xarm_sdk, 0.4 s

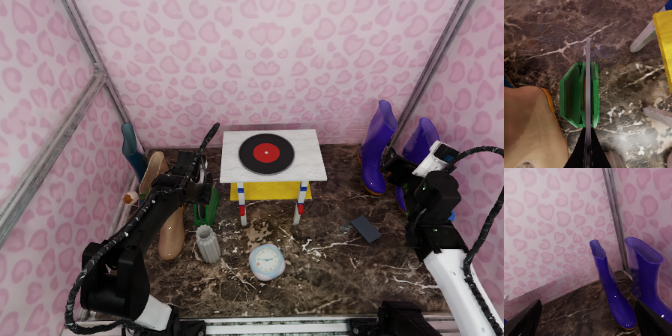R 346 -352 357, 97 -23 -7, -24 -91 -33, 93. L 376 233 165, 49 -6 -87, -17 -99 -3, 3. Camera -119 55 892, 64 1 -77, -1 -100 -2
right.set_servo_cartesian([346.4, -351.9, 356.8, -101.8, -70.1, -92.2])
right.set_gripper_position(850)
left.set_servo_cartesian([376.0, 233.4, 164.6, -178.1, -29.7, -10.7])
left.set_gripper_position(31)

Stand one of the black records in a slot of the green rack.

right.set_servo_cartesian([346.4, -351.9, 356.9, -101.7, -70.1, -92.3])
left.set_servo_cartesian([376.5, 233.6, 159.8, -176.9, -30.0, -10.2])
left.set_gripper_position(0)
